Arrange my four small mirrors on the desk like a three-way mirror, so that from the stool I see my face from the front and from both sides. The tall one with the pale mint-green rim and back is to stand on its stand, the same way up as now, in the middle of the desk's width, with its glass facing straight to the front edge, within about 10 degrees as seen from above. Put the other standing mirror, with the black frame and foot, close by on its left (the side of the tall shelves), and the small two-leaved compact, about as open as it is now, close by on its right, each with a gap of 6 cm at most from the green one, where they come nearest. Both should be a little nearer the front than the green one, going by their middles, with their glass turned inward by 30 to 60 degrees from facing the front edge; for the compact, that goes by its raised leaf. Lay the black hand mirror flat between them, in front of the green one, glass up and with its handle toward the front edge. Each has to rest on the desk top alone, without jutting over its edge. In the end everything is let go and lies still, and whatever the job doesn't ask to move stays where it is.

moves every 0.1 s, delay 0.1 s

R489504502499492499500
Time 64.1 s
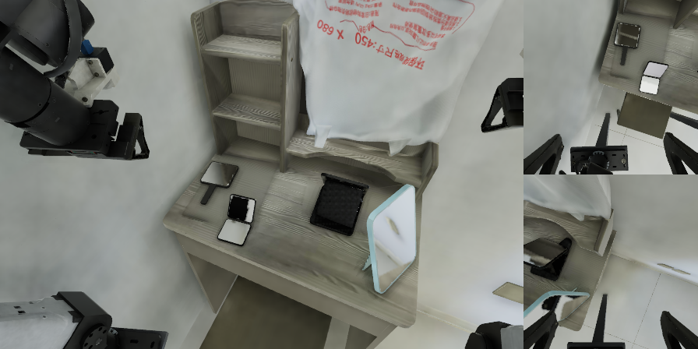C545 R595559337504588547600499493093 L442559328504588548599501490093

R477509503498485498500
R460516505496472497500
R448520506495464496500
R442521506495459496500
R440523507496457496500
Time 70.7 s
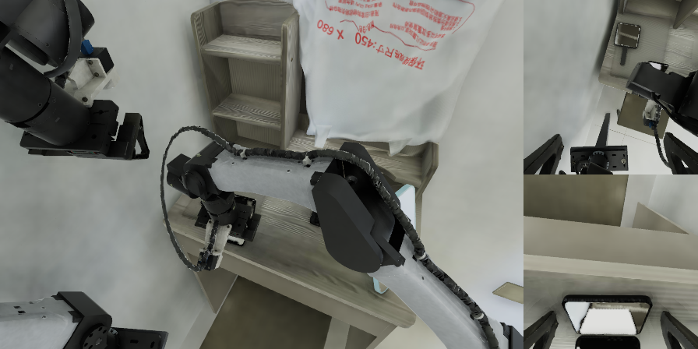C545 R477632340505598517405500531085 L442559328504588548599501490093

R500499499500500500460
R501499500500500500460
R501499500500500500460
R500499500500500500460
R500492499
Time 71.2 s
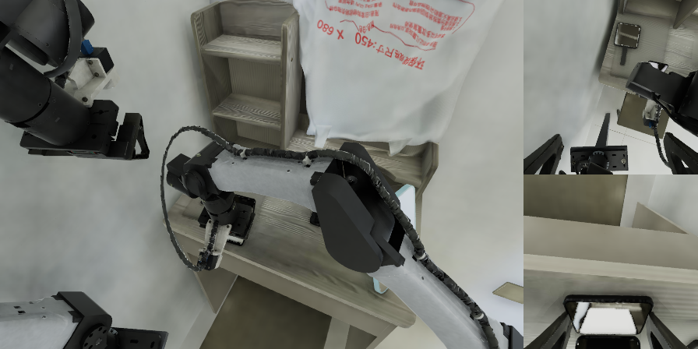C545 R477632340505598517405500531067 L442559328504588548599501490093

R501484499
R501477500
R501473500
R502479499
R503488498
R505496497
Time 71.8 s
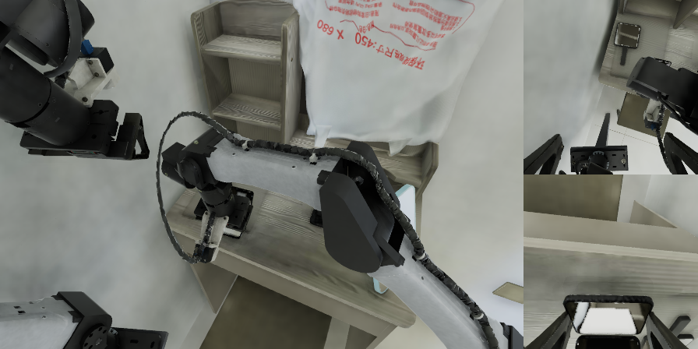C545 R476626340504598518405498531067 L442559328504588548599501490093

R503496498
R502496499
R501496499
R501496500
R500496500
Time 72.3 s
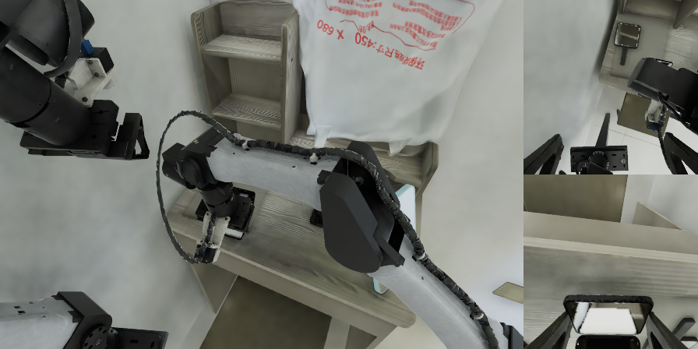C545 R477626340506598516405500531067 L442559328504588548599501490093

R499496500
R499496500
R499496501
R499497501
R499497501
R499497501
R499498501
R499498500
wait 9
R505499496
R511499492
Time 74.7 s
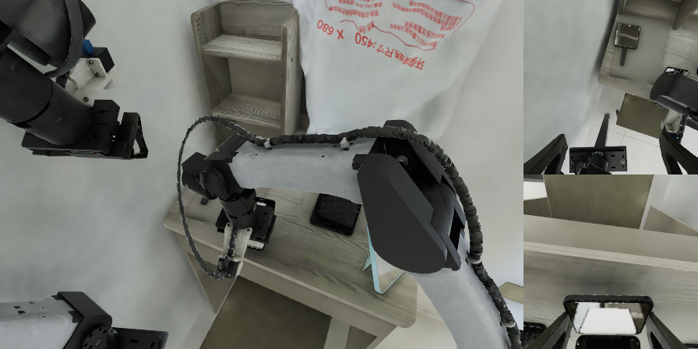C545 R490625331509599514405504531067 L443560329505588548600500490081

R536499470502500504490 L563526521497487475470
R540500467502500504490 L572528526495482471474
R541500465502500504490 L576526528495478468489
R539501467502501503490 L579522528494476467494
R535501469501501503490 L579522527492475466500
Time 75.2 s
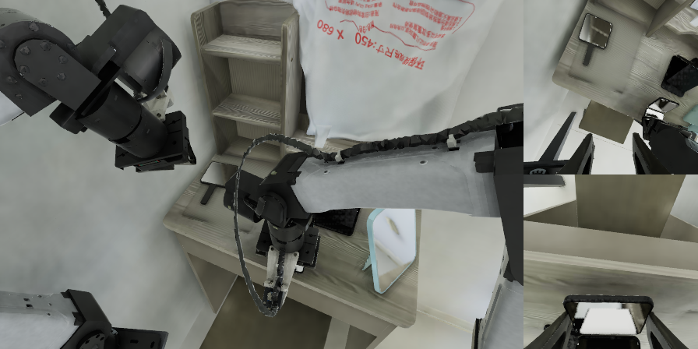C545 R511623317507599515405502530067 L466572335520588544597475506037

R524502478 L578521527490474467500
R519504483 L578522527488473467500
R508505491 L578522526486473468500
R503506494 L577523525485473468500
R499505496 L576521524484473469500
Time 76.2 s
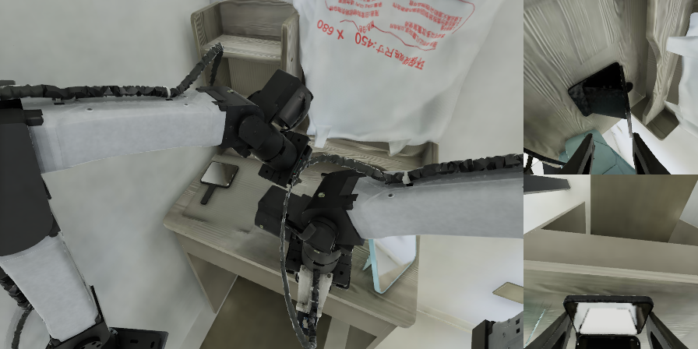C545 R520623309505598517405499531067 L519596353548580536545443568037

R500503499 L525499508495493490500
R500502499 L516494504498496493500
L511493502499498495500
R500502499 L508494501500500496500
L507495500
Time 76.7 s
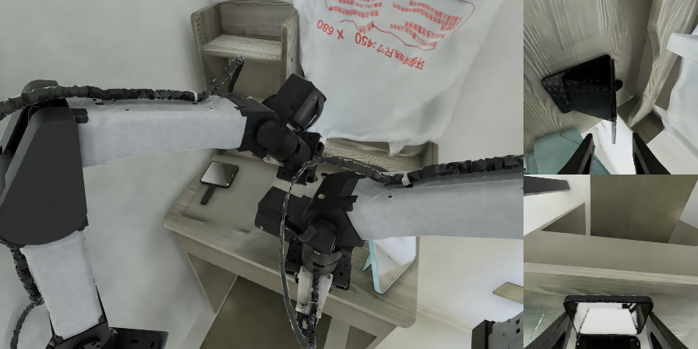C545 R520623309504598517405499531067 L526598356552577536534443575037

L506496500
L505497500
L504498500
L503499500
hold
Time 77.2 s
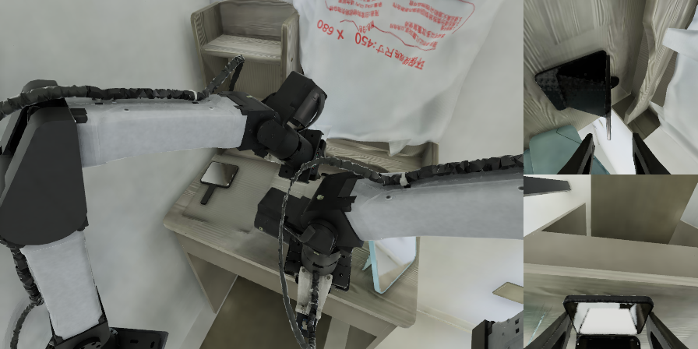C545 R520623309505599516405500531067 L527596356554576536532441574037

L500502500
hold
hold
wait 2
L508511502
L516522504
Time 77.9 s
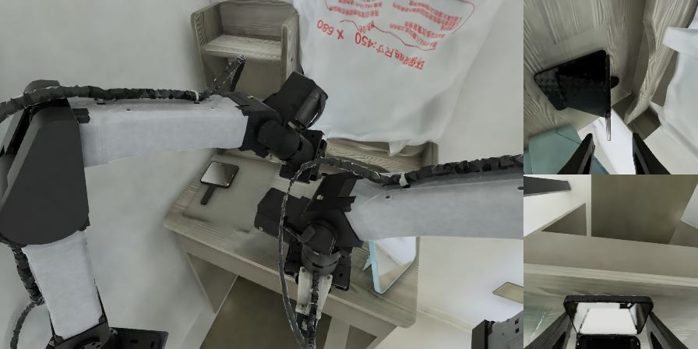C545 R520623309505599516405500531067 L528597356554576536533441574037

L521528507
L520528510
L516517511
L513508511
L508501508
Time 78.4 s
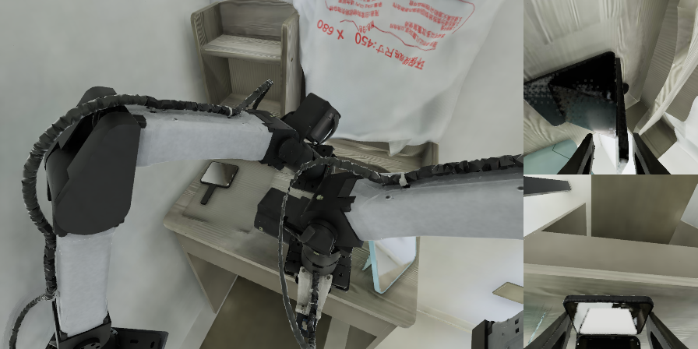C545 R520623309505599516405500531067 L535608359553577534534443575037

L504498505
L501498503
L500499502
L500499502
L500499502
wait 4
L499500501500500500464
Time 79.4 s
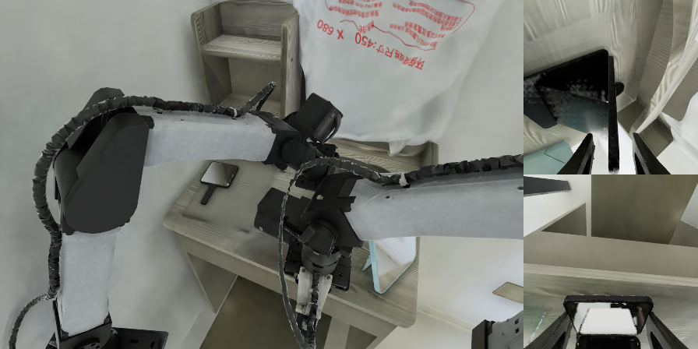C545 R520623309505599516405500531067 L536608359554576535533442574037

L499500501500500501464
L499500501500500500484
L499500501500501500495
L499500500500501500494
L500500500500501500494
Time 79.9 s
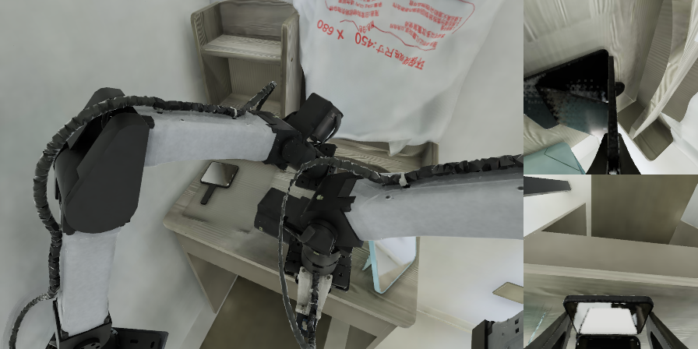C545 R520623309505599516405500531067 L536608360554576535533442575007

L500493499
L500485499
L500478499
L501471499
L502474500
L502479500502501498494
L501484500502501498494
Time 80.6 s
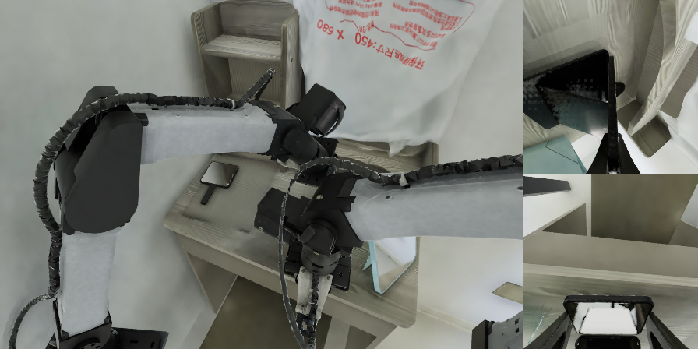C545 R520623309505599516405500531067 L535605359552578534534444575007

L502485501502501497494
L503483502503501497494
L504483502503501496494
L504483502503501496494
L503485502502500497494
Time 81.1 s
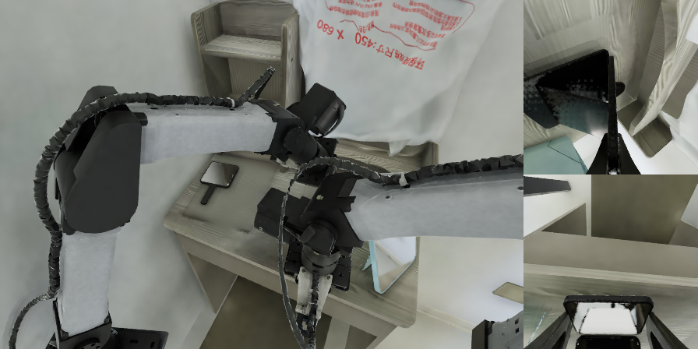C545 R520623309505599516405500531067 L535605359552579534535445576007

L503486501502500497494
L502487501502500497494
L500491500
L500493500
L500496499
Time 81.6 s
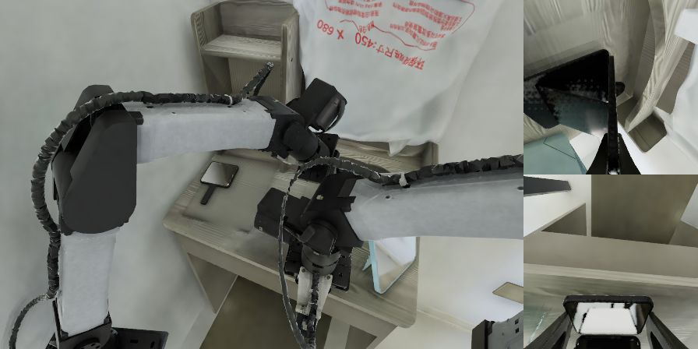C545 R520623309505599516405500531067 L536602360553577535534443575007

hold
hold
L499503500
L499503500
L499503499
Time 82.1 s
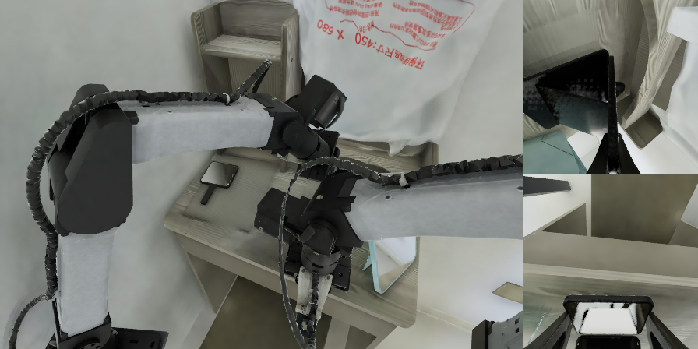C545 R520623309505599516405500531067 L536600360554576536533442574007

L499504499
L499504499
L499503499
L499503499
L499502500
L499502500
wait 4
R500494500 L489501500500507500494
R500487499501500499490 L477501500500514500494
R500484499 L461501501500524500494
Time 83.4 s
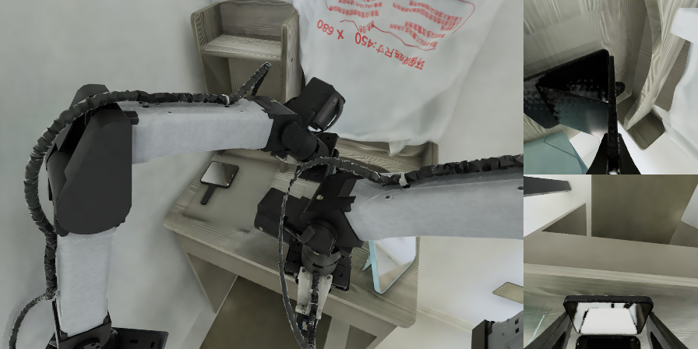C545 R520623309505599516405500531067 L534602359554577534536443574007

R499482500 L451497504501532499494
R499486501 L448495502502537498494
R500489502 L449498494501542499494
R500490502 L452501486499544499494
R499491502 L454504480497545500494
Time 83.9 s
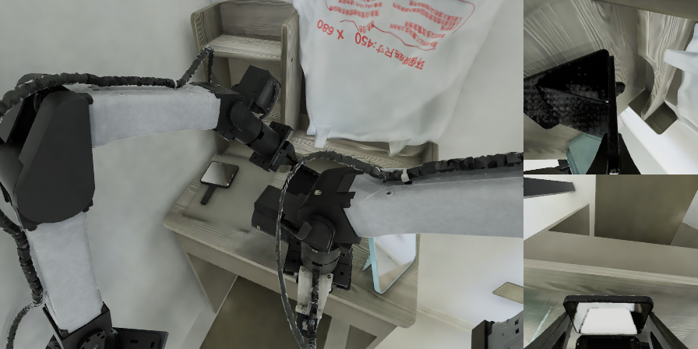C545 R520621308507599515405502531067 L510601365562577514559442556007

R498491503502501502490 L457502480496543499494
R498491503502501502490 L461502483496540498494
R498491503502501502490 L468512482494534499494
R499493502 L473521478492529500494
R500496501 L485527477490521500494
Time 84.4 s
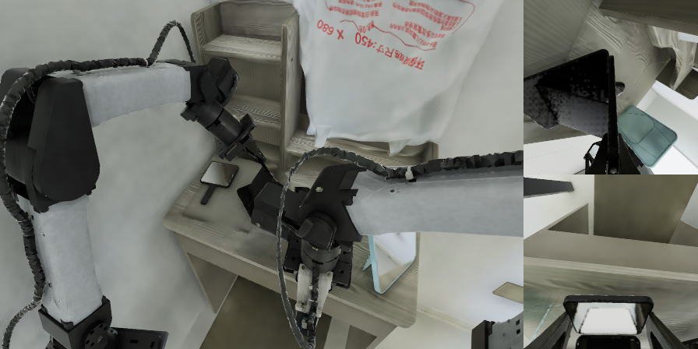C545 R520619308506599516405501531067 L495600365563578494576441529007

L494528480490514499494
L500524485491509498494
L501523487491505497494
L501520487490503498494
L501518488490502498494
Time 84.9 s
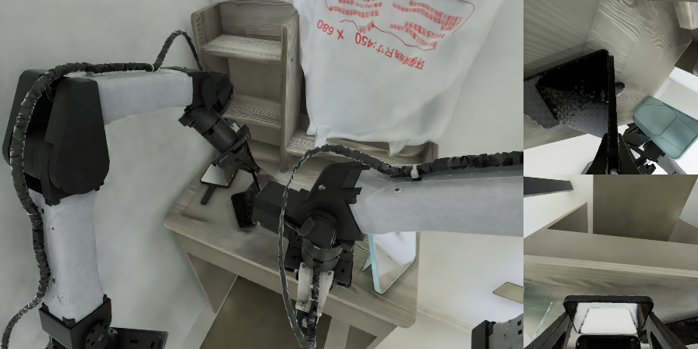C545 R520618308506598517405500532067 L492606363560578486580442518007

L501514489490502498494
L501513489490502498494
L501513489490502499494
L501513488489502499494
L500511489490501499494
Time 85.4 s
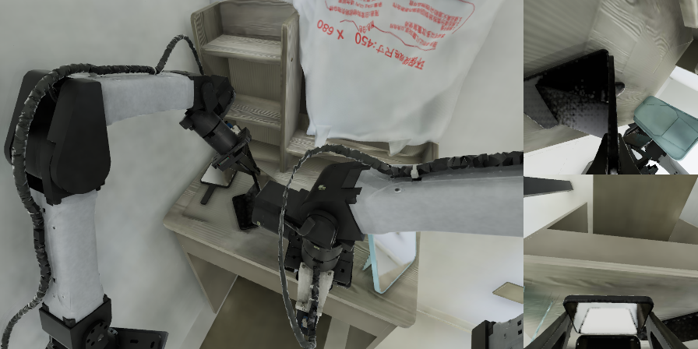C545 R520618308506598517405500532067 L493607362562577484578441518007

L499509492493501500494
L498507495496501502494
L498507496497500502494
L498507496497500502494
L498507496497500502494
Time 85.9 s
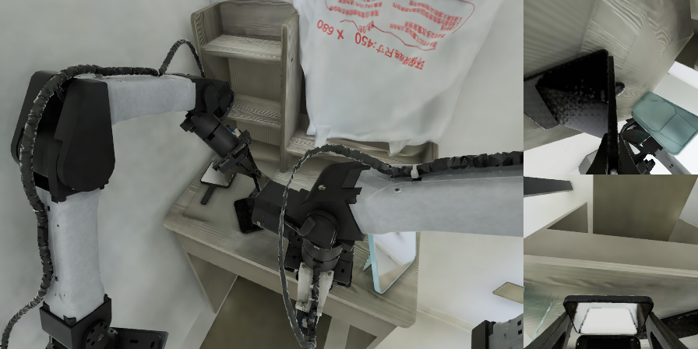C545 R520618308506598517405500532067 L493608361563575481578440519007

L498507496497500502494
L498507496497500502494
L498507496497499502494
L498507497497499502494
L497507497497499502494
L497507497497499502494
L498507497497499502494
R497501511500505501490 L498506496497500502530
R493502523500511501490 L497506497497499503530
R492505539500522500490 L497504498499499502523
R496509550499531500490 L499493503503499500500
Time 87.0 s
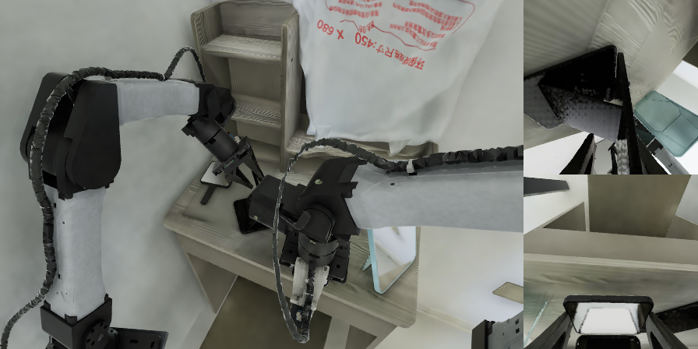C545 R518618312505598517407498536067 L493611360562575475579443523035

R511511550498536499490 L493481507505499500500
R524511545497539499490 L487473510506500500500
R540512537497538499490 L479463512506500500500
R548513533496537499490 L473454516507500499500
R552515528496533499490 L470463516510503503500
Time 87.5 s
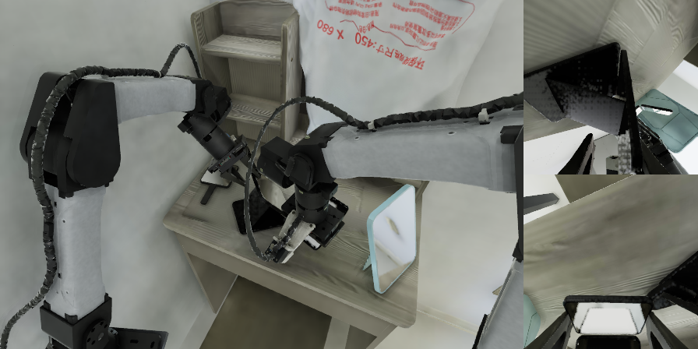C545 R523620332510598514432496573067 L489608361561575475579444525036

R551518524496530499490 L469476513513506508500
R541522516496523499490 L465498513518513518500
R531525510496517499490 L459513517523517525500
R517530503496510499490 L453522523527522530500
R508532499497506499490 L449528528528524534500
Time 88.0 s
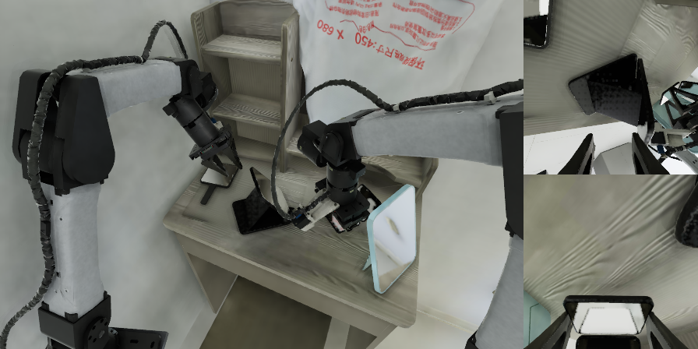C545 R539623342515598509460497592067 L477607365547586480588455511036

R504529497497503500490 L451529528526524534500
R504526498498502500490 L454530528523524533500
R503519499 L464522526519520527500
R503515498 L473515524516516521500
R504512497497502500490 L483508519511511513500
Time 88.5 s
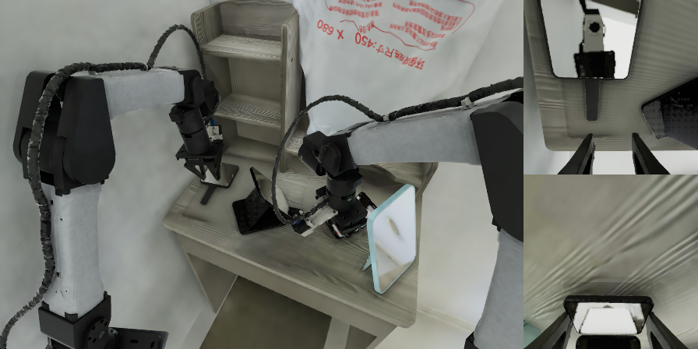C545 R539630343515598509462497592067 L461618371510599493597489480036

R505511496497502500490 L490504515508507508500
R505511495497501499490 L495501512506505505500
R505511495496501499490 L498501510505503503500
R505510495497501499490 L499501509504502503500
R504507497 L499501509504502502500
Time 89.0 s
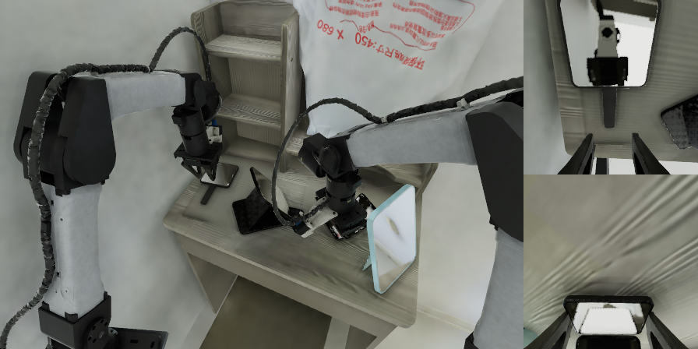C545 R540632342515599507463499593067 L458619373502600499596498474036

R502502498 L500501507503502502500
L500500505502501501500
L501499503
L501498502
L501498502
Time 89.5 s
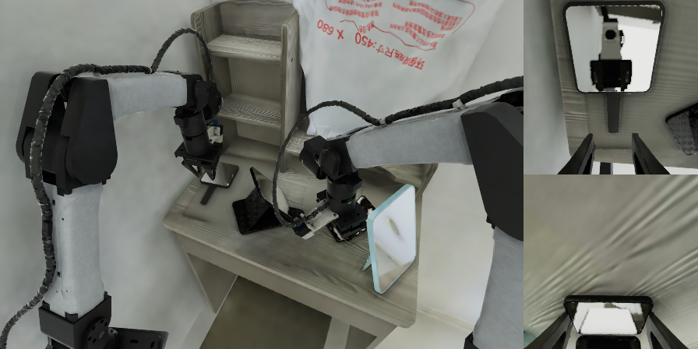C545 R540632342516599507463499593067 L458620374500600500596500472036

L501498502
L501498502
L501498502
L501498501
hold
hold
